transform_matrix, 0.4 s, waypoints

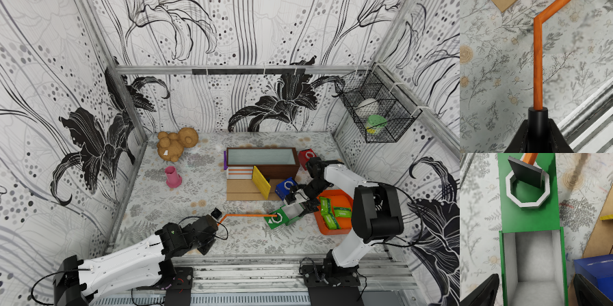R 246 -217 77, -16 41 -90, 93 36 -1, 79. L 125 148 92, 38 -29 -88, -66 -75 -4, 17. Camera -146 69 908, 64 -1 -77, -2 -100 0
right matrix: -0.323 0.932 -0.163 0.246 0.840 0.361 0.405 -0.217 0.437 -0.006 -0.900 0.077; gripper: 0.079
left matrix: 0.651 -0.656 0.382 0.125 -0.591 -0.754 -0.287 0.148 0.476 -0.039 -0.878 0.092; gripper: 0.017

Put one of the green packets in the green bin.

right matrix: -0.034 0.994 -0.104 0.243 0.908 0.074 0.413 -0.236 0.418 -0.080 -0.905 0.101; gripper: 0.070
left gripper: 0.000
